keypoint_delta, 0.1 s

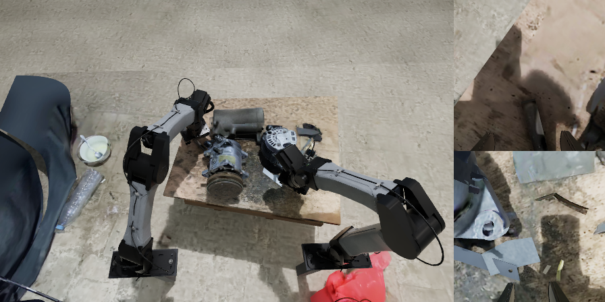R 230 848 383, 5 93 36, 86 14 -49, 30. L -129 858 576, -8 97 21, 88 -3 48, 54. Camera 901, 0 86 51, 100 0 0

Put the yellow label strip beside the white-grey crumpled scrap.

R510506497519500508521497494 L500500500504500502496500498
